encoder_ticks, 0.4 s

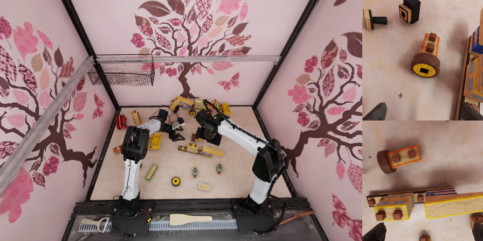R joints 37 106 94 -67 10 57, 329 -98 152, 24 -3 -97, -35 -93 -6, 90. L joints -15 129 92 -30 53 52, 429 43 68, 0 -83 -56, -98 -10 15, 79. Camera -123 63 887, 63 -1 -77, -2 -100 0
2465,3257,3120,1280,2158,2692,90,1875,3515,3096,1702,2654,2642,79

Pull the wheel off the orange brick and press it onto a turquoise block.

2465,3263,3123,1279,2158,2693,92,1861,3609,3154,1746,2768,2759,80
